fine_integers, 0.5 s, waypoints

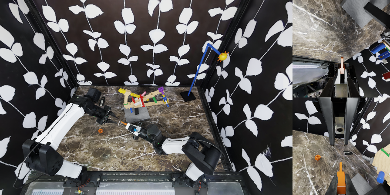R 256 55 177, 49 87 -7, 81 -43 41, 11. L 268 123 216, 3 -66 -75, 80 -43 41, 21. Camera -118 -48 892, 64 -1 -77, 0 -100 1
25634,5522,17725,-15050,-13633,-17979,1132,26844,12305,21586,21866,11194,-3857,2101

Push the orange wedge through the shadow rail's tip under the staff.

28673,-1504,17812,-18470,-14051,-20415,0,26844,12305,21586,21866,11194,-3857,2156
